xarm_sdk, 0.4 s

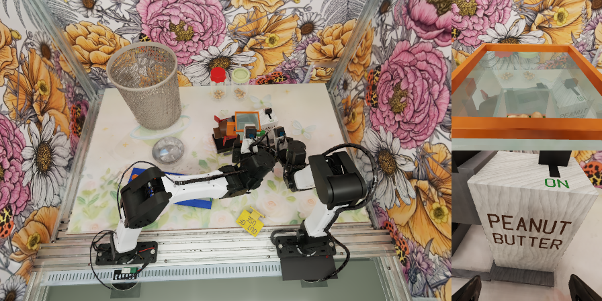R 391 -228 68, 88 29 -36, 33 -94 3, 81. L 322 -111 214, 99 -2 -16, -2 -100 -2, 50. Camera -155 -19 937, 51 -2 -86, -4 -100 0
right.set_servo_cartesian([390.9, -228.5, 68.1, 175.0, -68.7, 23.7])
right.set_gripper_position(721)
left.set_servo_cartesian([322.2, -110.7, 213.6, -172.7, -80.5, -8.6])
left.set_gripper_position(448)

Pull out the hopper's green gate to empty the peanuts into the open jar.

right.set_servo_cartesian([339.7, -266.0, 85.4, 161.9, -52.5, 47.7])
right.set_gripper_position(423)
left.set_servo_cartesian([239.9, -132.6, 195.0, -192.8, -83.1, -8.5])
left.set_gripper_position(352)
